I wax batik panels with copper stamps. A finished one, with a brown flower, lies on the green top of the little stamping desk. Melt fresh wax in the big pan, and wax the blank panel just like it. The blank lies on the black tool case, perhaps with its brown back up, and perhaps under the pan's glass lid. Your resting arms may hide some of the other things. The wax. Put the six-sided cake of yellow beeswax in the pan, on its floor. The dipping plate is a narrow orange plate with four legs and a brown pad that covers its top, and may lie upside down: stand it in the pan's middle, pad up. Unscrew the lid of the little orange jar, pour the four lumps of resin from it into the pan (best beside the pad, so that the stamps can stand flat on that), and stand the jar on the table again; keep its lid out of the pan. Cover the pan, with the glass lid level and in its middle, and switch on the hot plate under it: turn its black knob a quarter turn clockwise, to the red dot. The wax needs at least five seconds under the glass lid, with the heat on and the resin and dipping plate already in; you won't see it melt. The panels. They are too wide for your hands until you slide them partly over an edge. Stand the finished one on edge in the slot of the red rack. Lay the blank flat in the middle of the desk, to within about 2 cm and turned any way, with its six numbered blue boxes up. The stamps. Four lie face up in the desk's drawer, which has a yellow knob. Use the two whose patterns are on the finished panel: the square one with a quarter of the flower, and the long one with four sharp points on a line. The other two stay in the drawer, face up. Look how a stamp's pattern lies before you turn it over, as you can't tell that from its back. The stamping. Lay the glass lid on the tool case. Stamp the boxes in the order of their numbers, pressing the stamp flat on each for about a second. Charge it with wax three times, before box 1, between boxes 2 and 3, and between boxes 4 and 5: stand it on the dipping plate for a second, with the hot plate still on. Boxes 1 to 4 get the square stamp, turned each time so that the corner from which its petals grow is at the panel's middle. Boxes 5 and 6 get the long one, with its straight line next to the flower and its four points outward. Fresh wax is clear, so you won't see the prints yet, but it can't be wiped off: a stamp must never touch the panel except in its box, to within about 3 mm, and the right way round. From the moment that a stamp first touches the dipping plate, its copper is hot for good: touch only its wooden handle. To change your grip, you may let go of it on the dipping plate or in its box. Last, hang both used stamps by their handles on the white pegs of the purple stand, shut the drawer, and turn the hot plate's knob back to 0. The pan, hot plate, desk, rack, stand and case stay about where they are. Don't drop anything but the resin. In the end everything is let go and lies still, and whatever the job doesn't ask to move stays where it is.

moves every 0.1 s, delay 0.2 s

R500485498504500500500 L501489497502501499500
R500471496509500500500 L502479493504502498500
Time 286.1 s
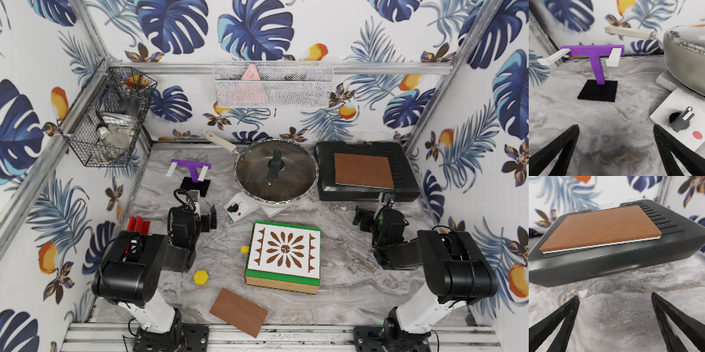C551 R595710379511543590598510483094 L444706382502537593600503496093

R495464492508493498495 L506479487499507494500
R490463490506487497495 L511485483493511490500
R488475490500481495489 L511495483485514487495
R487490488493478493492 L510502483480515486495
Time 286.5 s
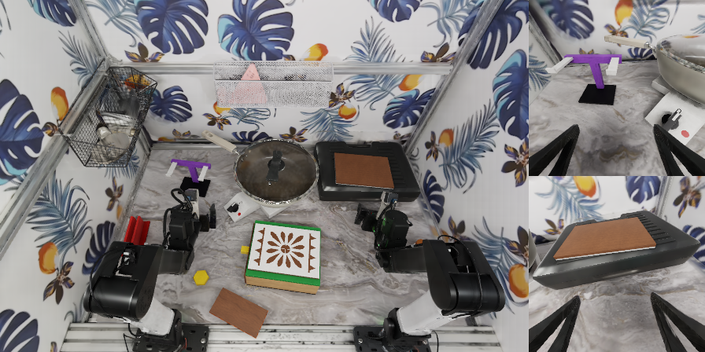C551 R594703377509537593598510486091 L445700380506534594600501493093

R485502486488475491489 L511500485478515485495
R484501487488474491492 L513496484479516484500
R481497486489473491488 L515495481478516483495
R479496483490473491492 L515495478478516483500
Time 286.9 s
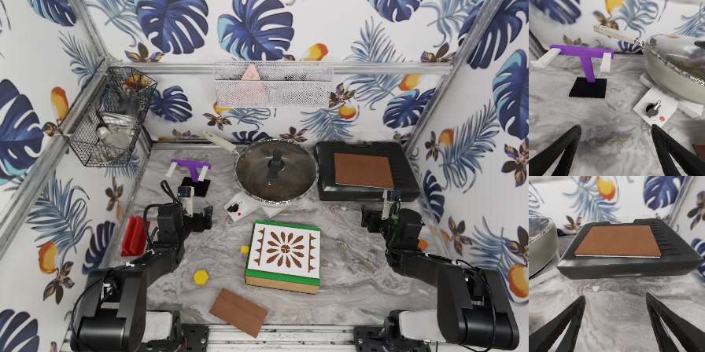C551 R592698374495540591600505503077 L446698376521546586598487483088

R476497480489473491489 L517494475478516482495
R476498477489473490493 L517492473479516482500
R475498475490474490489 L518490470479517483500
R474499473490474491492 L518489469480517483500
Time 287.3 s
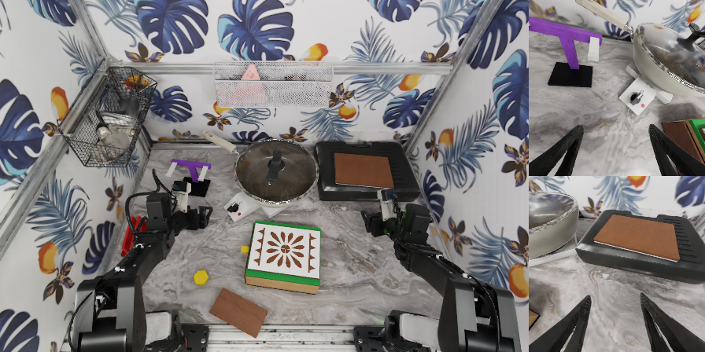C551 R588697370479550584597498526062 L448696372539558572592468476082

R473499471490474491488 L519489468480517483494
R471498471490474491492 L519492467479517482494
R469497470490474490489 L519492466479517482494
R468498469490474490492 L519490466480517482500
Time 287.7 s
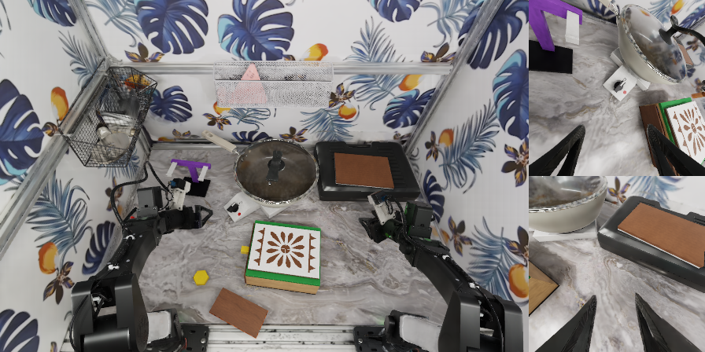C551 R582697363467561572588493547048 L451692366556563555583451472077

R470498469490475490488 L520489465481516482495
R471499469490475490492 L520488465481516481500
R472499470490476490488 L519488466481515481495
R473500471489476490492 L519487468481515480500
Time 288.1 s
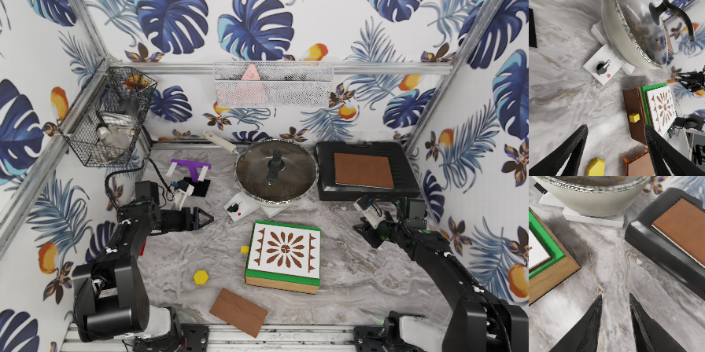C551 R573697356458571556574490567033 L455691359570563533571435472071

R476503473489477489488 L519488469482514480495
R478505474488477488491 L518488470482514480500
R480506476488477488489 L518490474482513480495
R482506478488477488493 L518491477483513479500
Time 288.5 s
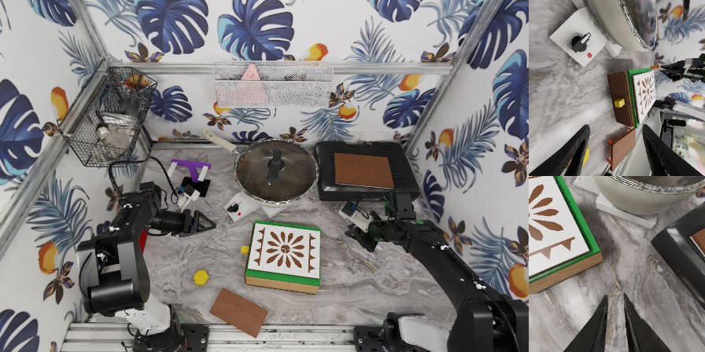C551 R564696350453579539554491583018 L459692351582556511557422477065

R485506483489477488500 L519499485483510481500
R486506486489478489500 L519506492484507483500
R492503489492484492500 L516501496488504488500
R491503495495491495500 L512496497492501491500
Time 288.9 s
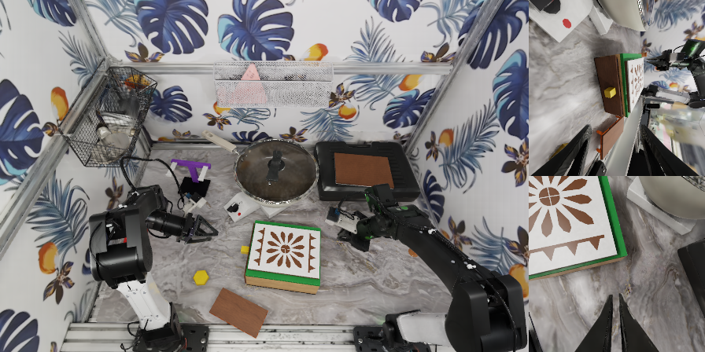C551 R557698346455587520533495594008 L462696347589545492543411485061

R489503499498495497500 L508491497494500493500
R486503504499497498500 L507491497493499494500
R486502506 L507493496492500494500
R488500509501501500500 L507493496492499495500
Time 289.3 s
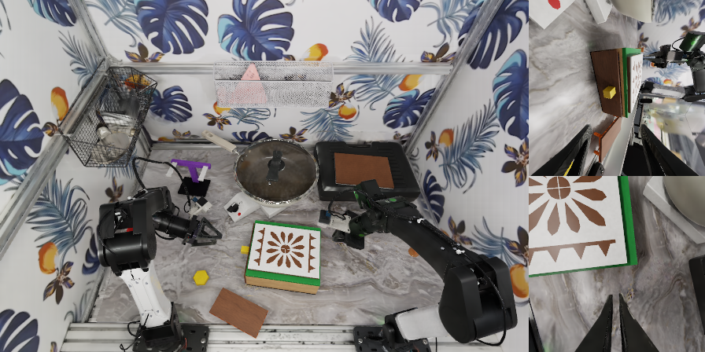C551 R554700346458590512523497597008 L465699346591540486538408488061

R491497508 L506492497492499495500
R493498503500500500500 L506490497493499495500
R493500499498499500500 L505490498493499495500
R492501496497498500500 L505490498493498495500
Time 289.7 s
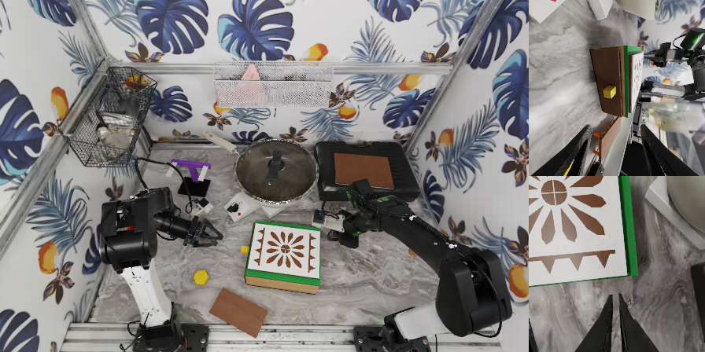C551 R551701347459590513522497597008 L465700345591539485538408489061

R492502495497498500500 L505490498494498495500
R493501496497498500500 L505489498494498495500
R495500497 L504490498494499496500
R497500498 L503493498495499497500
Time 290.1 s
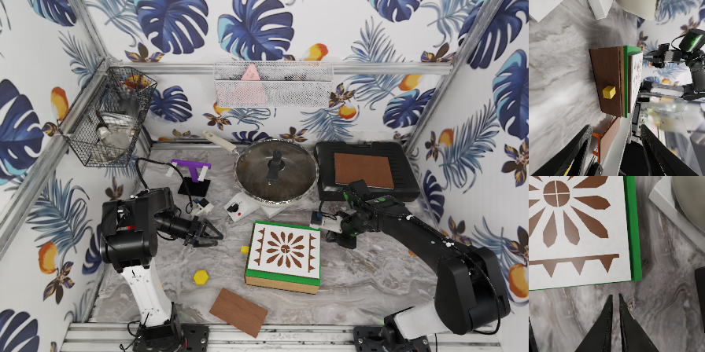C551 R549702346459591511520498598008 L466700345591538484537407491061

R497498498 L501495498497500498500
R497498498 L500498497
R497498498 L500499498
R498498498
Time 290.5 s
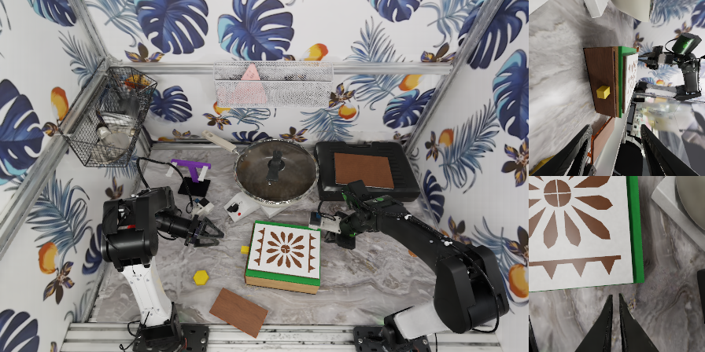C551 R549703346459591510520498598008 L467697345593534484534406495061

R499499498
R500500498
R500500498
hold
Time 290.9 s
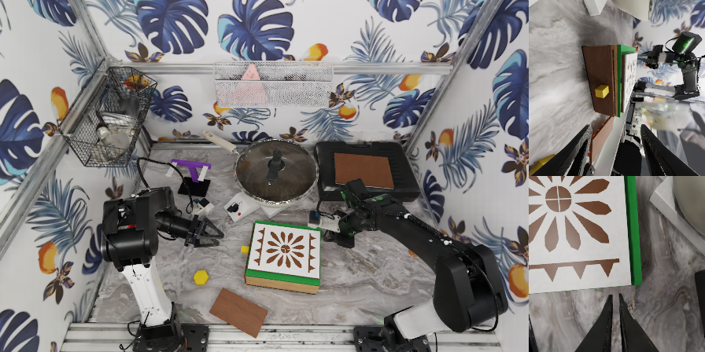C551 R548702347459591510520498598008 L467697345593534483534406496061

hold
hold
hold
R496500501
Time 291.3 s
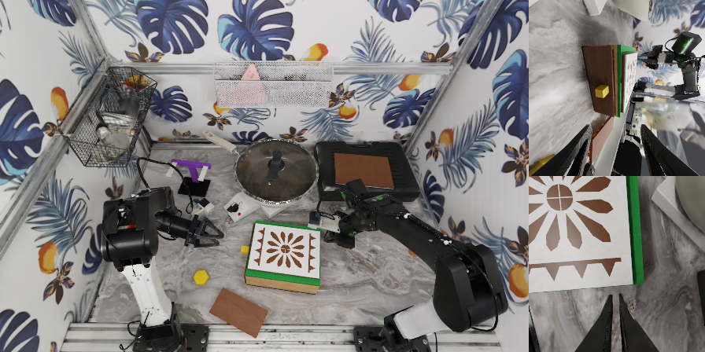C551 R548702346459591509520499598008 L467697345593534483534406496061

R492500502501501501500
R488500504
R486501506501500501500
R485502511
R484502515
R481503517
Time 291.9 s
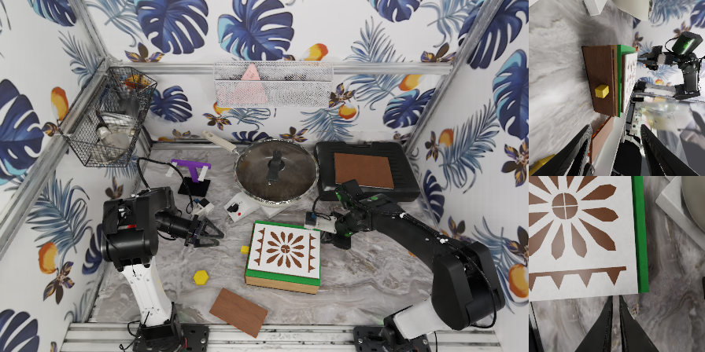C551 R545702346459591507519501598008 L467697345593534483534406496061

R477504519502500501500
R473506521
R474506520
R476506517
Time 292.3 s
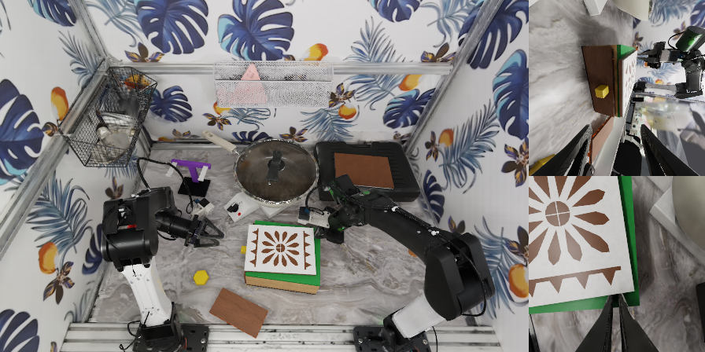C551 R540701350458591507519501598007 L467697345593534483534406496061

R476506516500502498500
R477506515
R477506514500502498500
R483506511
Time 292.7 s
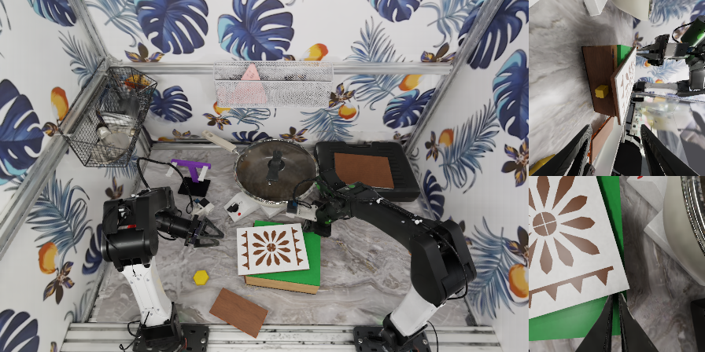C551 R531701355457590507519501598007 L467697345593534483534406495061

R487506508501500498500
R498501502500500497500
R506496498498499496500
R512487498498500496500
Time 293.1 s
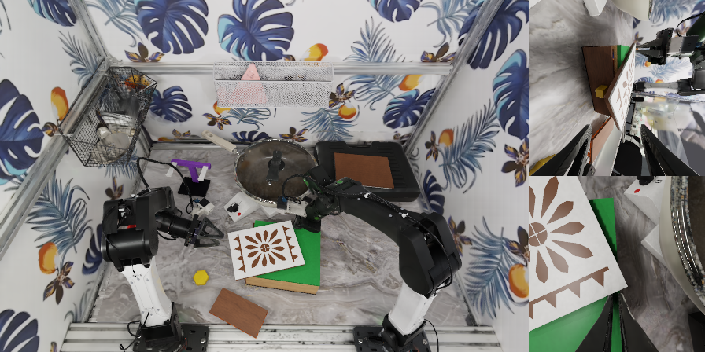C551 R525702358457590507519502598007 L467697345593534483534406495061

R514479501499500497500
R512479505502500498500
R510481509504500500500
R508487507504500500500
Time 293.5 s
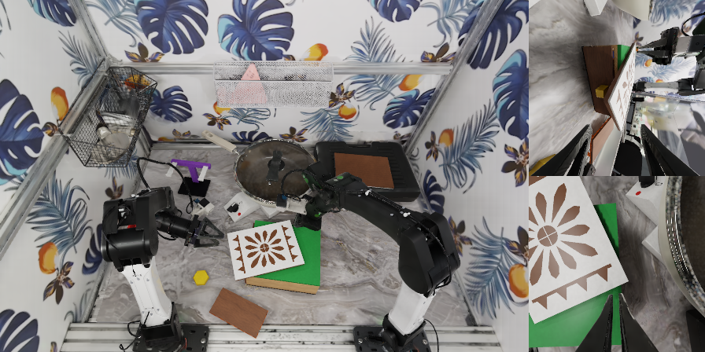C551 R525698358458591504519504598007 L467697345593534483534406495061

R507491505504500500500
R506493504504500500500
R505493504504499500500
R505493504504499500500
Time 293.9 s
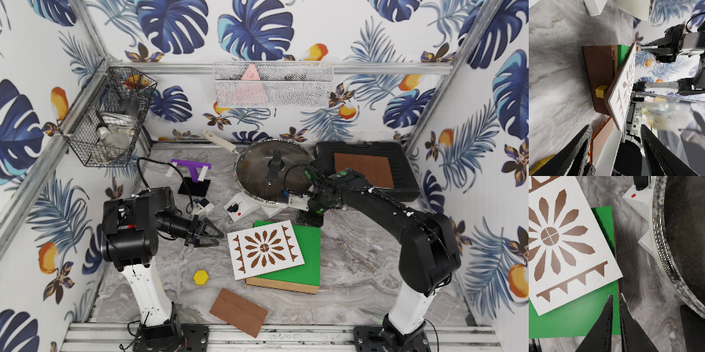C551 R526695359458591505519504598007 L467697345593534483534406495061

R505493504504500500500
R504493503504500500500
R503494502503500500500
R503497502
R502501501
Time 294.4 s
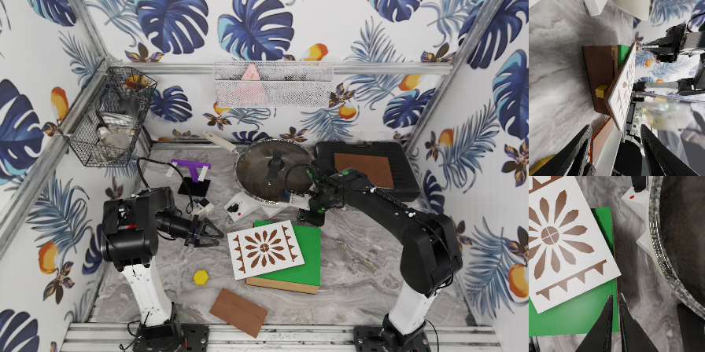C551 R527694359458590506519502598007 L467697345593534483534406495061

R502502501
R501502500
R500502500
hold
